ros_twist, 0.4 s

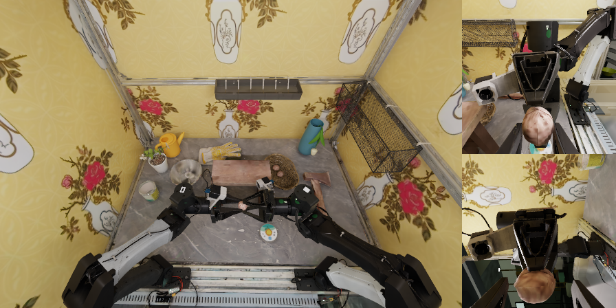R 180 -10 272, 1 100 -1, -8 -1 -100, 61. L 181 17 276, 0 -100 -2, -100 0 -1, 28. Camera -95 25 890, 63 3 -77, 1 -100 -2

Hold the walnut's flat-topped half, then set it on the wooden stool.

right_twist: {linear: {x: 0.000, y: 0.000, z: 0.000}, angular: {x: 0.01, y: 0.00, z: 0.00}}
right_gripper: {position: 0.060}
left_twist: {linear: {x: 0.000, y: 0.000, z: 0.000}, angular: {x: 0.00, y: 0.00, z: 0.00}}
left_gripper: {position: 0.018}
